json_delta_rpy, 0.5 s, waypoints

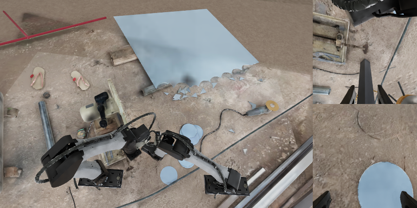R 274 26 61, 65 -8 -76, 0 -99 11, 93. L 122 168 334, -1 0 -100, -76 -66 0, 31. Camera -111 44 1224, 52 1 -85, 5 -100 2

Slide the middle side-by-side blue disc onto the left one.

{"right": {"position": {"x": 2.7, "y": -17.6, "z": -31.1}, "rotation": {"roll": -3.3, "pitch": 0.8, "yaw": -13.4}}, "left": {"position": {"x": -0.1, "y": 0.1, "z": 0.0}, "grip": 0.35}}
